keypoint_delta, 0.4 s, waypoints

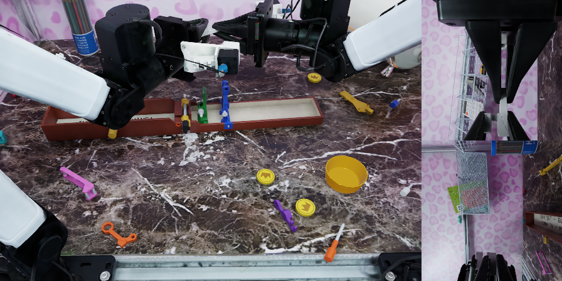R 11 318 590, -94 5 35, 3 100 -5, 6. L -21 310 575, 54 2 84, 5 100 -5, 23. Camera 540, -2 72 70, 100 2 0

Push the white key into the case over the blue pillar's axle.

R500501500500506500500494500 L500501498501510500499486501
